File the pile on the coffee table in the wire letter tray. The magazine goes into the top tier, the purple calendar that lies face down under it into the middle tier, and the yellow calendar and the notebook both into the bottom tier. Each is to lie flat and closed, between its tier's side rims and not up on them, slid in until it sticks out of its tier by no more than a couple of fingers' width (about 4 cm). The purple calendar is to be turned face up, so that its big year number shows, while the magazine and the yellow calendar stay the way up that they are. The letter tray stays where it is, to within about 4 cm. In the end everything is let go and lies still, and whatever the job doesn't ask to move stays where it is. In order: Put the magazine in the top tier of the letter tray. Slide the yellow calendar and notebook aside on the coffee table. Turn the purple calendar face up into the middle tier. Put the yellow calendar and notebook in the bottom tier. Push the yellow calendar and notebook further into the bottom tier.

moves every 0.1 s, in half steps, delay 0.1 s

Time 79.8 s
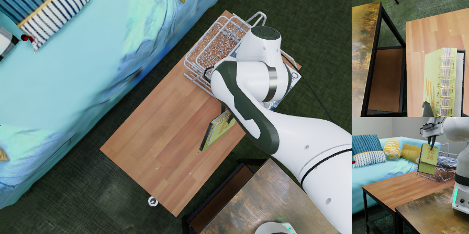C580 R547717288489589456437528572029e574602213

R698498542486558423490
R702502541501556417490
R706504539523556419490
R707504535541558423490
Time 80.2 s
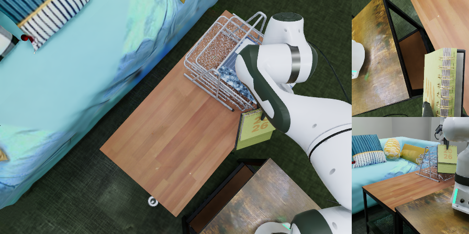C580 R577718291509585447473553580028e576606220

R705510537560564439490
R700516530574566453490
R689522522582576479490
R682524515587584498490
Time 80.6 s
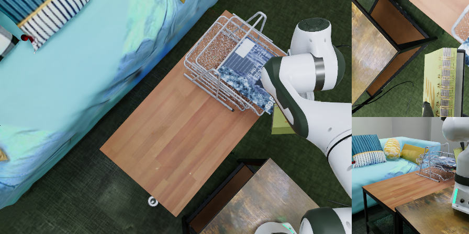C580 R609722297524590463513535593028e580604218

R660530512581590523490
R640534512573594540490
R613538516558596554490
R601540524545592560490
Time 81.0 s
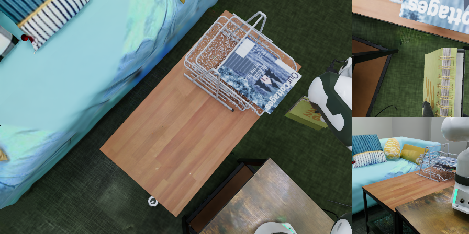C580 R632729297502599488551509585028e589602214

R597554528530594568490
R597568530516596578490
R587584526502596589490
R583598524492594598490
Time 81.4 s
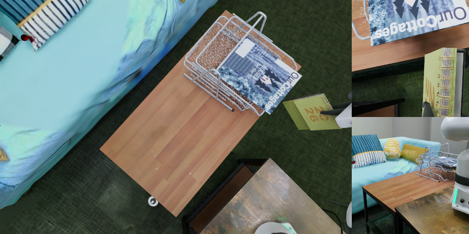C580 R641737295462592509579527555028e600607221

R570612515487588605490
R560622508482586613490
R543632495479582618490
R532636487480576622490
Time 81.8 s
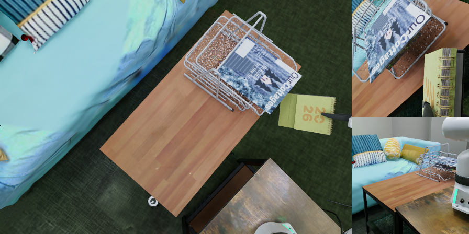C580 R646752294426561528567572520028e622627233

R521628481488566614490
R516616478495558605490
R515586484499544581490
R515560492500534563490
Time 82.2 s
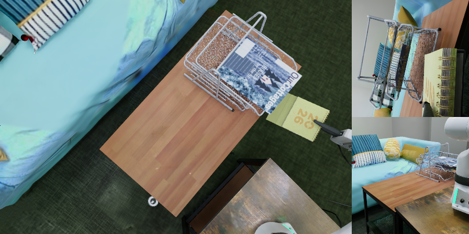C580 R645771288416518551522598501028e644656233

R522526503500520540490
R526502514498512524490
R528486517496508514490
R526482516494506509490
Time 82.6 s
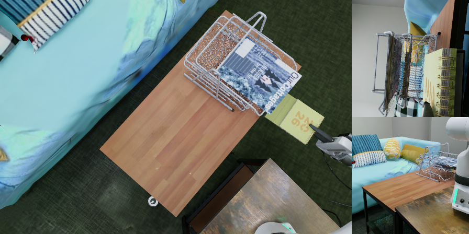C580 R645779286419501559503600502028e651672228

R523484510495508507490
R519488505495508507490
R516490501495508507490
R512490498495506505490
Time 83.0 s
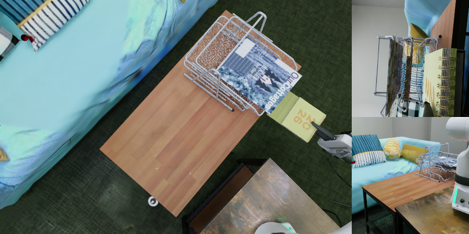C580 R646778288419501559502600501028e651672228

R508492499497504504490
R502494500
R496496501
R493498503
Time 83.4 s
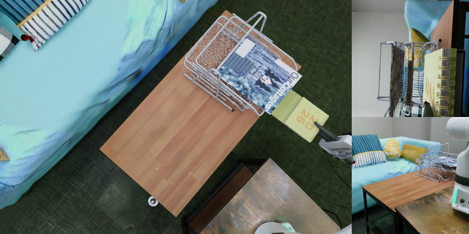C580 R648777287421499561499600500028e653672226

R494498501
R496500499
R496502497
R496502497
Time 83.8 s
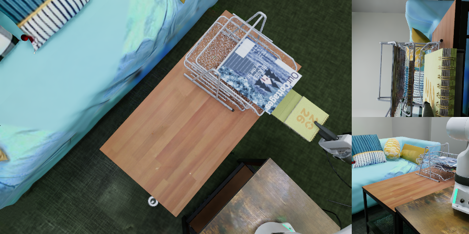C580 R648776288421499561499600500028e653672226

R496504497
R498504498
R498504498
R498504498
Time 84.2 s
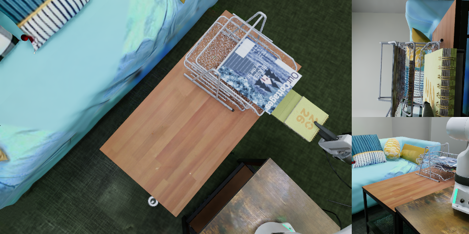C580 R648776288421499561499600500028e652671226

R500504498
R500504498
R500504498
hold
hold
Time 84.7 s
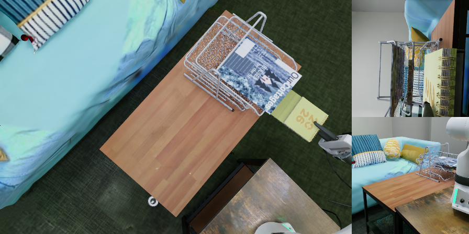C580 R648777288421500561499600500028e652671227

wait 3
R477502519
R454504537
R432504556
R439502551
R437500555
R438500555
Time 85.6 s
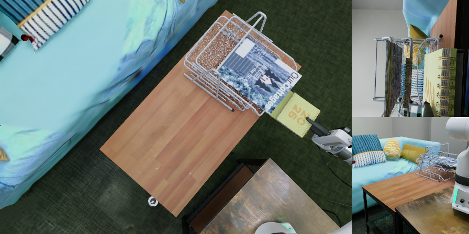C580 R639778293420500560500600499028e649670230

R436498559
R452498547
R448498548
R445500552
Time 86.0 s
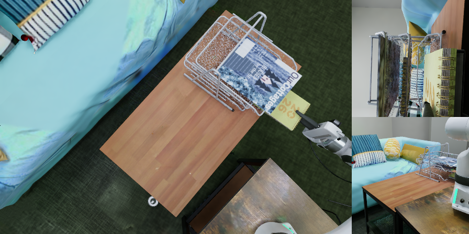C580 R629778301420500559500600499028e645669234

R438500559
R452500547
R447500550
R445502554
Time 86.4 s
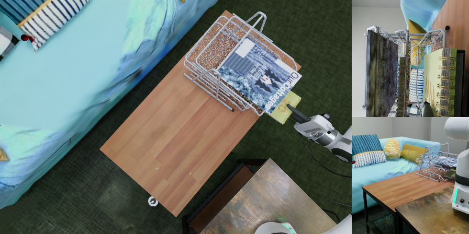C580 R620779308420500560500600499028e642669238

R440502561
R454500549
R449502551
R449504553
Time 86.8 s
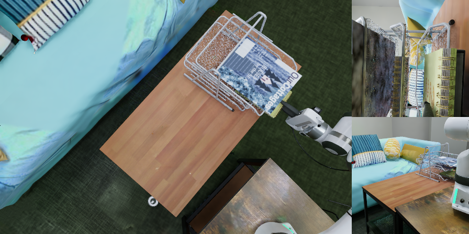C580 R611780315420501559500600499028e638669241

R451504553
R453504551
R460506546
R469506542
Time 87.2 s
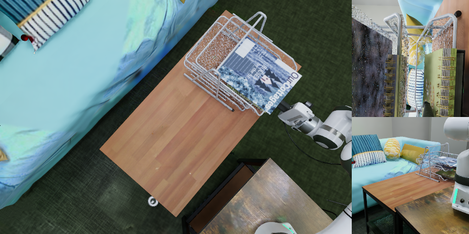C580 R602780321420501559500600499028e634669243

R482506536
R489506533
R493506531504506503490
R495508530504506503490
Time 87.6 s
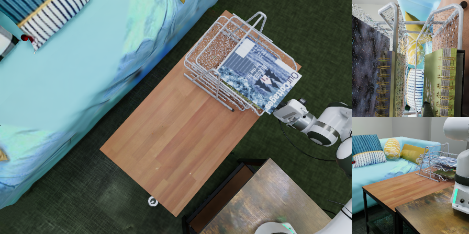C580 R597781324420501559501600498028e632669245

R495508530
R493510531
R496510528
R500510526
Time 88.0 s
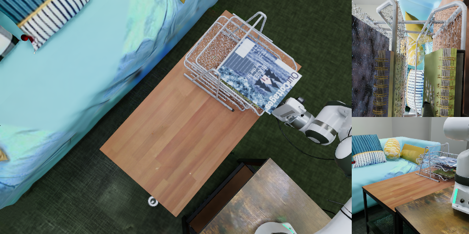C580 R595780325420501560501600498028e631669245

R504510523
R509512520502504500514
R509512520498504498508
R509514520497504493512
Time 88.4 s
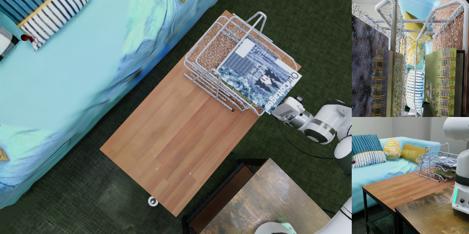C580 R595780326420502560501600499034e631669246

R508518515493504491500
R506518513493502491500
R504514511493502493500
R505510509495502495500
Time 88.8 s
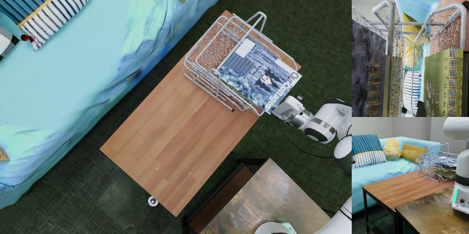C580 R595781327420504560503600498042e630669246

R505510507495502495500
R503510507494502497500
R503508505
R504504503
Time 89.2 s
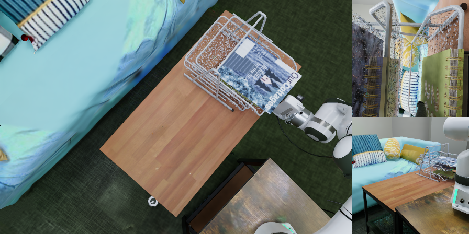C580 R595782328421506561505600497042e630668246

R502504500
R502504500
R502504498
R500504498
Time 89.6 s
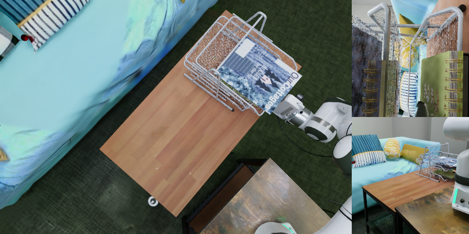C580 R596782329421507561505600496042e630668246

R500504498
R500504498
R500504498
R500504498
R500504498
R519502483
R537500470
R554500456
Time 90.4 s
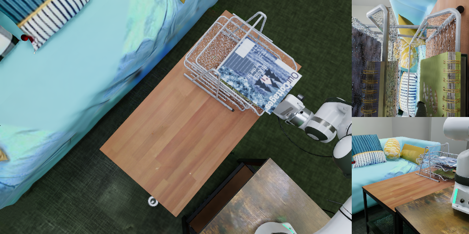C580 R597783328421507561505600495042e630668246

R562496445
R546496451
R526496462
R506498473
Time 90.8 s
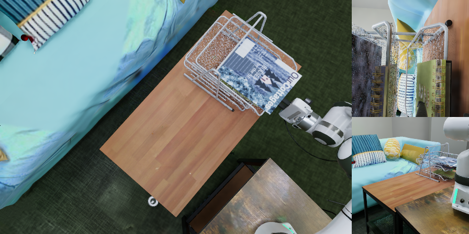C580 R605783324422509562507600494041e632667245

R495500481503496505479
R492502487505496505478
R495500495507498507469
R494500501509500508479
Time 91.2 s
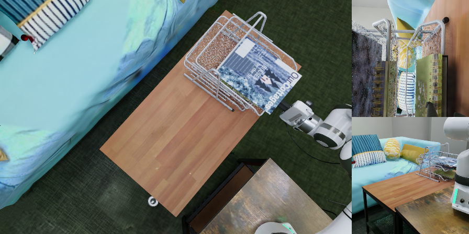C580 R605783322421508561506600494013e633667244

R484502512509500508494
R476504521509500506500
R473506528508500503500
R477506529508500503500
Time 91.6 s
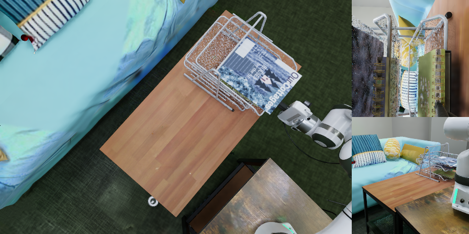C580 R602783322421506560503600494000e633668244

R481510529508502501500
R485512530506502501500
R483514530506502499500
R483514532
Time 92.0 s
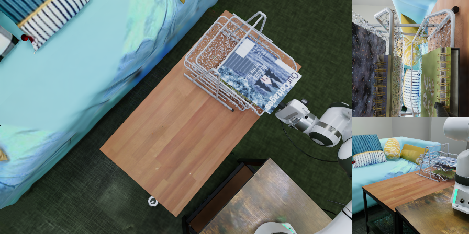C580 R599782323420504560502600496000e633668244

R482514534
R485516532504504499500
R489518529504504499500
R492518525502506498500
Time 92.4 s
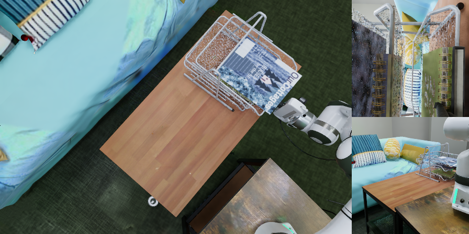C580 R598781325419504559502600496000e632669245

R492518525502506498500
R492518525502506498500
R492518525502506498500
R492518525
R493516521
R494514515
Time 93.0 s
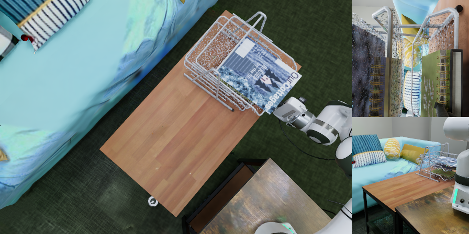C580 R597782326421504561502600496000e632669245

R494512509
R497508504
hold
hold
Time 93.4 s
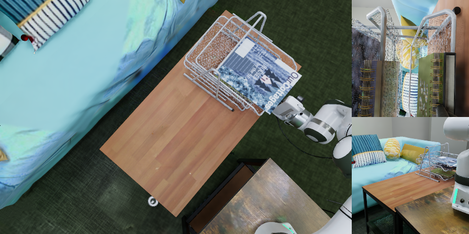C580 R597784328421504562503600497000e631671246

R503498496
R503498496
R503498496
R503498496
R503498496
R503498496
R503498496
R503498496
R517496484500498500515
R533496471500498500515
R565488448500498500535
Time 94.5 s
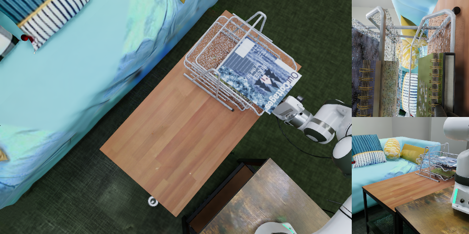C580 R597784328421504562503600497009e632671245

R593478424500498502526
R607468412502498502533
R615472403498500500522
R584482416496500499511
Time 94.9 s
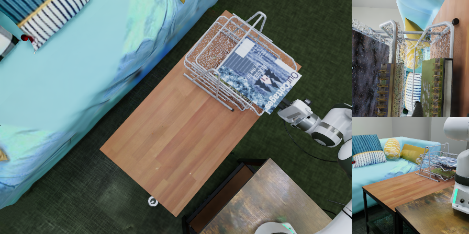C580 R606781323421501561502600500053e635671243

R551492433494498499500
R520492453494496499500
R503488466
R498482473
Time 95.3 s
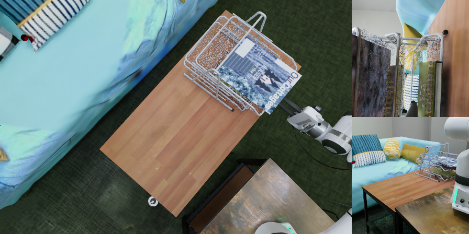C580 R614782317422503563503600498059e639670240

R500482476
R503480478
R506480485
R508480489
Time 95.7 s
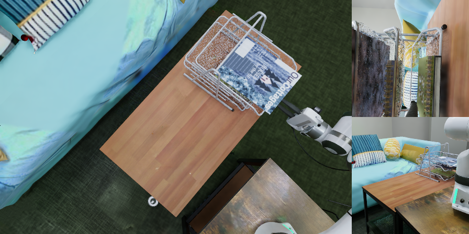C580 R614782315421504561503600497059e639669240

R505484495
R503490496
R500496500
hold
